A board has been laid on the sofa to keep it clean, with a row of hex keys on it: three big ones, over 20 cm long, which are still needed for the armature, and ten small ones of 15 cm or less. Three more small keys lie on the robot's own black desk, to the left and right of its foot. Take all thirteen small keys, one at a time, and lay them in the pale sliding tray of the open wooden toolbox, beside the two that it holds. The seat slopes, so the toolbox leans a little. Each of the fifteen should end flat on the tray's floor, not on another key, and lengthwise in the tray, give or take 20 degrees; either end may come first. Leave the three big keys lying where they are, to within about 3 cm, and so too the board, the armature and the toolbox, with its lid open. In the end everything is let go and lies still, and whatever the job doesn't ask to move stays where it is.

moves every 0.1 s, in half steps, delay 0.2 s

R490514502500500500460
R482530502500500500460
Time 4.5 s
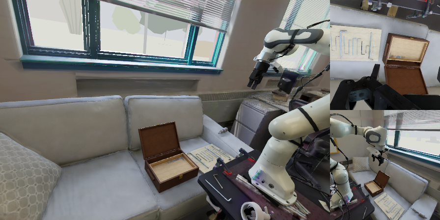C525 R646560491480597484426474438082e677497384

R464558505502502498460
R448580506505504495460
R426610506506508491460
R411630505508510488464
R405644504510512488473
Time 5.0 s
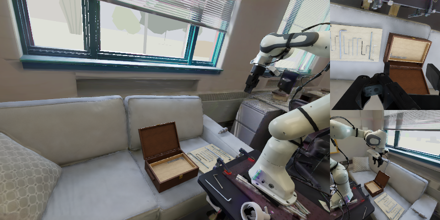C525 R642568492482597485425476438050e676496385

R403650505510512488482
R405650506509512486490
R407648506509514486500
R408648508509514486500
R408648510509514486500
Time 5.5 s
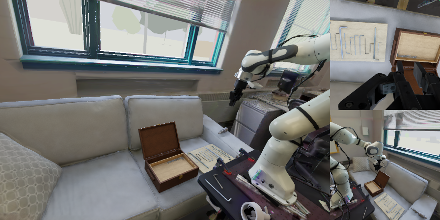C525 R625595493490599491421487441019e671494391

R414638511507512486500
R421630512508510488500
R435608513506508491500
R445592513504508491500
R462568514505506493500
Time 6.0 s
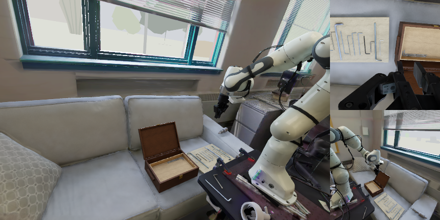C525 R608620494497600497416496446019e659491406

R468548514503504495500
R477530517
R481518516
R486508513
R488502511
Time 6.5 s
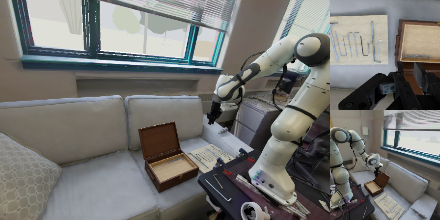C525 R602632494499600498415498447019e650492417

R492498510
R491498508
R493498507
R493498507
R493498507
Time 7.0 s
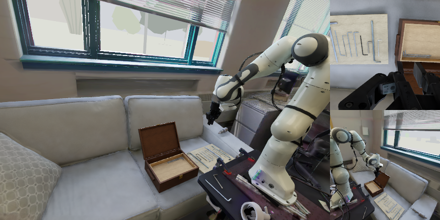C525 R602633495499600498415498447019e649493419

R495500505
hold
hold
hold
hold
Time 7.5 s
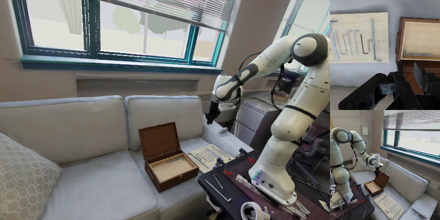C525 R600633496500600499415499448019e648493419

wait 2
R506514509
R511530516
R519562533
R527588546
R535622564498496498500
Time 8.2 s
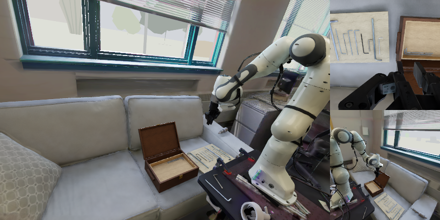C525 R601635497500600500414500448019e647494422

R542648579496494499500
R546666589494494499500
R545674593492494500500
R541678596492494500500
R537678595490494502500
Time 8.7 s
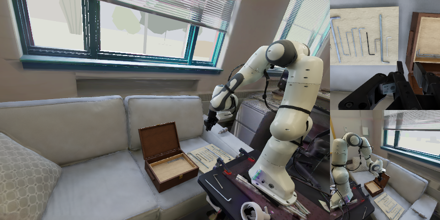C525 R608656507501600500415501447019e638502440

R533678593491494504500
R530678592493494504500
R528680588493494505500
R525682585493494505500
R522684579495496505500
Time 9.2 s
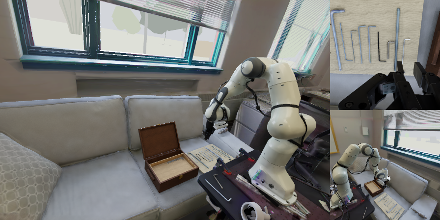C525 R616686522503600495417500445019e631526466

R521686575495496505500
R517678564495496505500
R512666553495496507500
R508642539497498507500
R504620530497498507500
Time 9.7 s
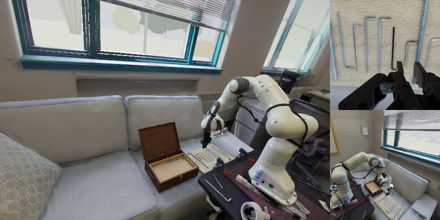C525 R622718533504600492418499442019e632554480

R498590523497500505500
R495568517497500505500
R494544513497500505500
R496530509497500505500
R497516507495500505500
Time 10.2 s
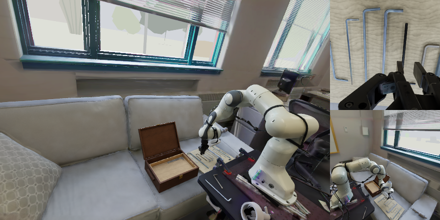C525 R624736536504600492419499442019e633574483

R499506504495500505500
R498502502495500505500
R500500500495500505500
R500500498495500505500
R502500498495500505500
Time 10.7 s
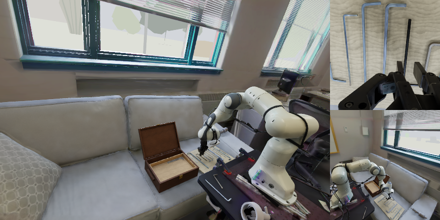C525 R623740537504600493419499442019e633578483

R502500500495502505500
hold
hold
hold
R495502497
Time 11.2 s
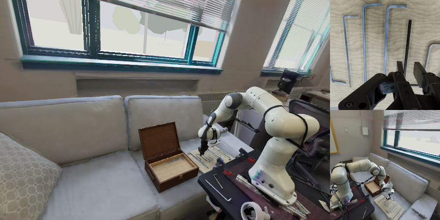C525 R624740537502600491419496442019e635578483

R497502496
R500500498
hold
hold
hold
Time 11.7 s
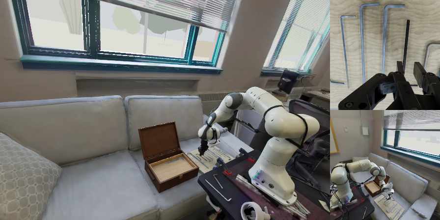C525 R623740537501600490419495442019e635579483

R503502504502498498500
R505506503
R505510503
R506514501
R506518501
R506518501
R505516503
R505514505
R503512505
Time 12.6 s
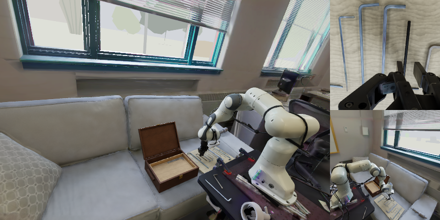C525 R623742537501600490419495442019e635580483

R505512505
R505512503
R505512503
R505512503
R505512503
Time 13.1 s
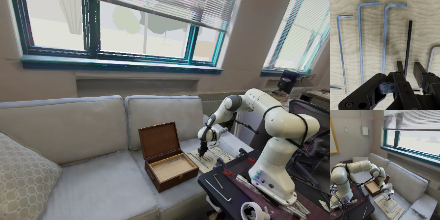C525 R623744537501600490419495442019e635582483

R505512503
R505512503
R504514501
R504516501
R500500500500500500500
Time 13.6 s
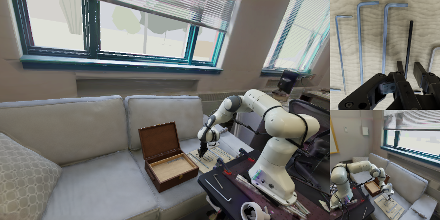C525 R623745537501600490419495442019e635583483

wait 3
R500500500500500500481
R500500500500500500481
R500500500500500500483
R499502496500500500492
R499502496
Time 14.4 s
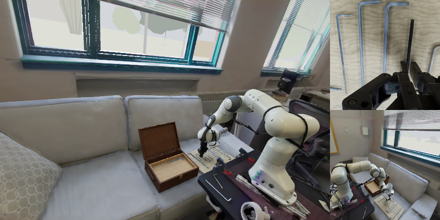C525 R623745537501600491419495442006e635583483

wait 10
R500482500
R500462500
R496424503500496500497
R493388504500492500497
R462350493500478500497
R434324476500466500497
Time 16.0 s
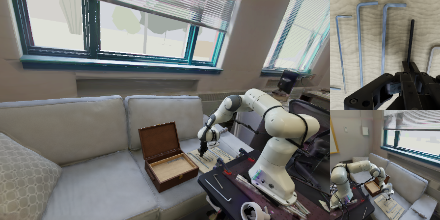C525 R623743537501600490419495442004e635580483

R399334444498454500497
R378354418498444498497
R366388398498436498497
R363414393499430496497
R363438397500426498497
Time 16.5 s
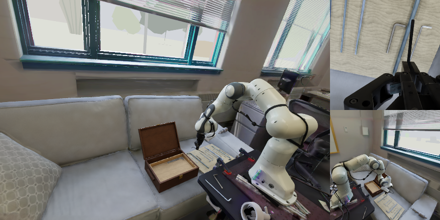C525 R605721532500600491435493424004e627561480

R365454404502422498497
R364464411502422500497
R363470417502420500497
R360472420502422500497
R357474424502422500497
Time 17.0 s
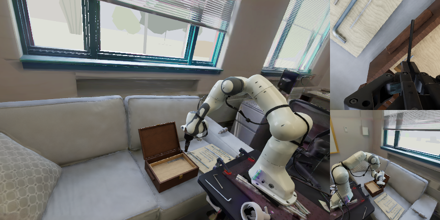C525 R574715510504599490476492403004e612553470

R352480429504426499497
R350490434504428499497
R349508436504434499497
R347526436504440499497
R368550451506452499497
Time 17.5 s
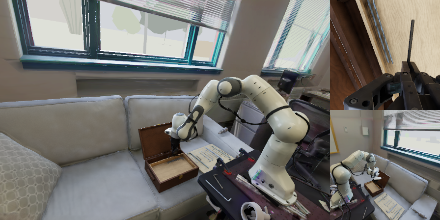C525 R546712490506599492523491403004e600554460

R387570465506462499497
R429584492506476499497
R458588514506486499497
R474578534506494499497
R478562545506496499497
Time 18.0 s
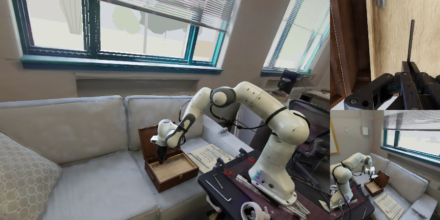C525 R526720475508599493546490412004e590565452

R474544546508496498497
R472530544508496500497
R475518540506496501497
R480510533506496499497
R483504530506496499497
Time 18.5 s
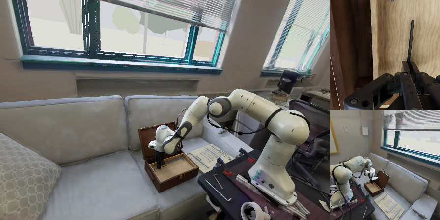C525 R523733476508599493547490412004e590580451

R485500525506498499497
R487496525506498499497
R488494523506498499497
R490492522506498499497
R490492522506498499497
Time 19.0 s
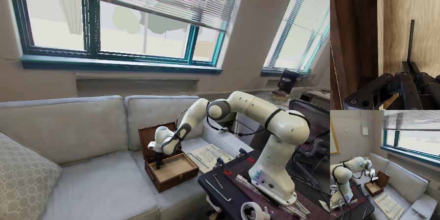C525 R522735477507600494547491412004e590583451

R492494520
R495496515
R500498508
R503500504
hold
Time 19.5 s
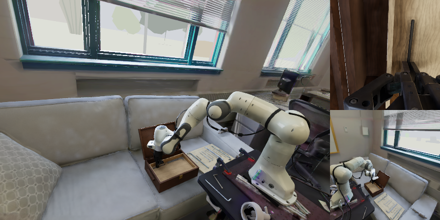C525 R521734480508600496549493413004e590584451

hold
hold
hold
hold
hold
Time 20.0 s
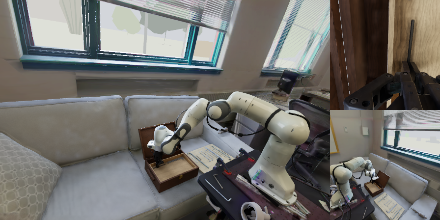C525 R521735480508600496548493413004e590584451

hold
R500498500500500500514
R500498500500500500505
hold
hold
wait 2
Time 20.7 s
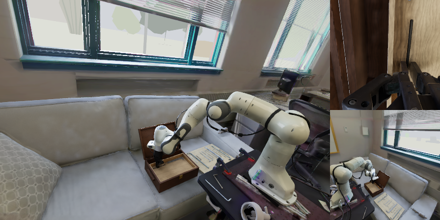C525 R521735480508600496548493413008e590584451

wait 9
R498480500
R498460500
R505426505500504498500
R514396507500510498500
R563386530497526496500
R612386549497540496500
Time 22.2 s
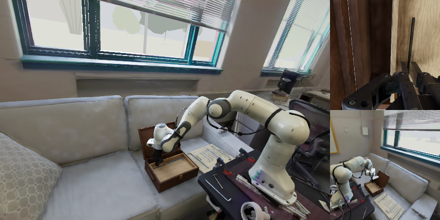C525 R519730482507600497547494412008e590580451

R658410565495556497511
R683432572494568499511
R693454568494576501509
R688468563496582503500
R679478558496584503500
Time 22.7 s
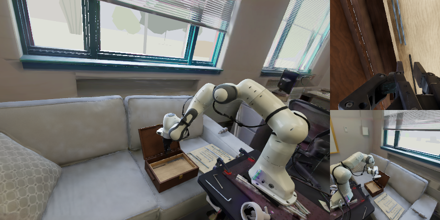C525 R535715494509600497525495403018e595561457

R670484558498586502500
R665490559498588502500
R661494564498588502500
R659504564498584502500
R658514567499580504500
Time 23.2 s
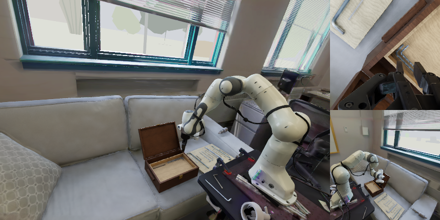C525 R574712512508599493467496406019e609551467

R652538566501572504500
R645562565501566504500
R618592550501552504500
R590618541501540504500
R549628529501524506500
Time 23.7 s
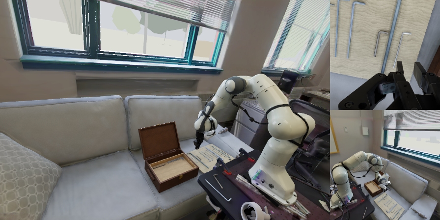C525 R607715526505599490427497432019e623553476

R520628520501514506500
R498612513503508505500
R488594511503504505500
R484570509502504508500
R484552509502504508500
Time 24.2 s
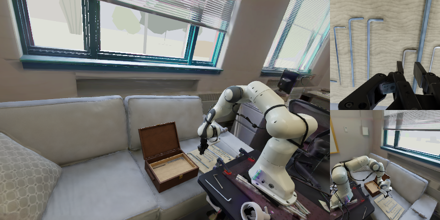C525 R619732529505599489419498441019e629567481

R484536509502504508500
R485526507501504506500
R485522505501504506500
R486520503501504506500
R488520500499504506500
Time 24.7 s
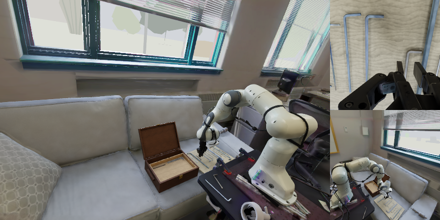C525 R619737530505599490419498441019e629574481

R487520498499504506500
R489518498499502506500
R494514499
R498508502
R501502504
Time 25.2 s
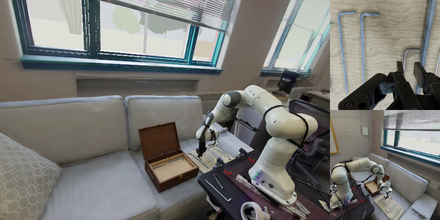C525 R617739530503599490418497443019e629575481

R501498504
R500496502
R498496498
R499496496
R499498496
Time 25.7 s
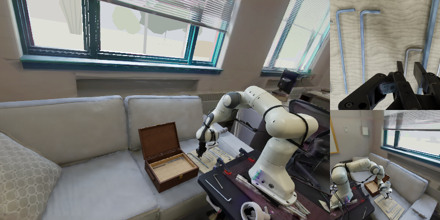C525 R617740530501600490418495443019e630577482

R502498498
R502498498
R502498498
R502498498
R502498498
R502498498
R502498498
R502498498
R502498498
R502498498
R504504497502496498500
R504510497502492498500
R504514497502494498500
R504516499502494498500
R504518501
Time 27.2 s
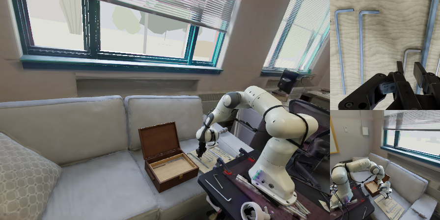C525 R617741530501599490419495441019e630577482

R505520503
R503518505
R504518507
R502516510
R502516510
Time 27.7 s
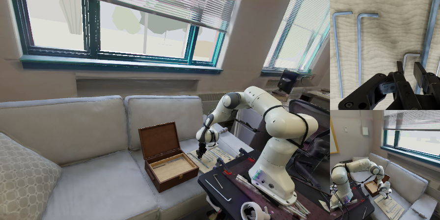C525 R617742528501599489420495440019e630578482

R500516512
R500514512
R500514512
R500514512
R500512510
R500510508
R501506506
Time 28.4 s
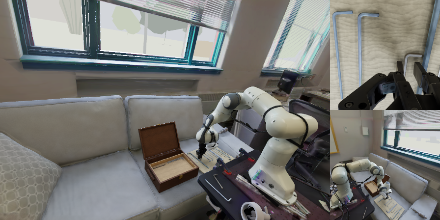C525 R618743529502599490420495440019e630579482

R501502504
hold
hold
hold
hold
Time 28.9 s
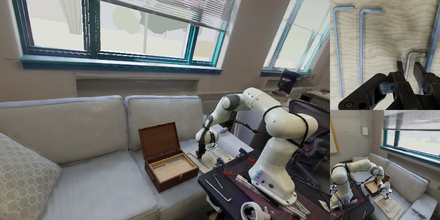C525 R617744530502600491421496439019e630580481

hold
hold
hold
hold
hold
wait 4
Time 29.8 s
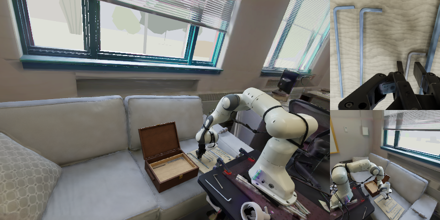C525 R618744530503600491421497439019e630580481

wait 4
R502500498500502500481
R501500496500500500481
R500500498500500500483
R500500498500500500492
R498484500
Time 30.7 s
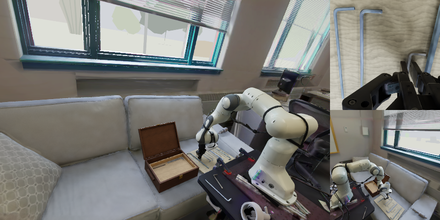C525 R618744530503600491420497440006e630580481

R498468500
R496436503500494500500
R493410505500490500496
R480378500498468502496
R470354492498448502496
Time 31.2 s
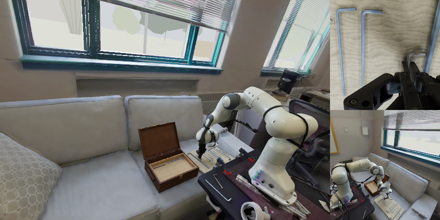C525 R618741530503600491421497439004e630577481

R443354468496426503496
R420360448495412503496
R398388426492400502496
R385414415492394502496
R378444410494390501496
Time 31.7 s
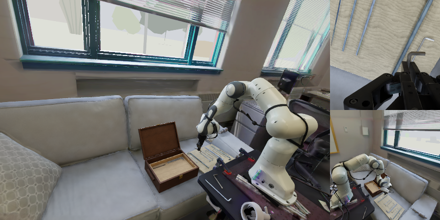C525 R609720530503600493448496415004e628559480

R377466412496388501496
R377484416496390501496
R379494422496394501496
R380510428496402501496
R381522432498412500496
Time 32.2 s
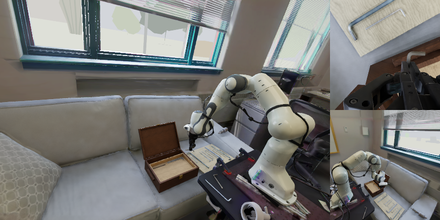C525 R584712513506600494513493401004e619550473

R400548450500434500496
R420572467500454500496
R451586487500472500496
R474592505500484500496
R487582517502490500496
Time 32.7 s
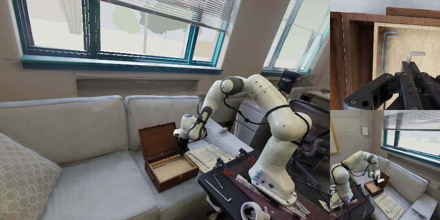C525 R566716499508600495554492416004e610553469

R490570520502492500496
R486556521504492501496
R483544520504494501496
R483534520504494501496
R483528518505494503496
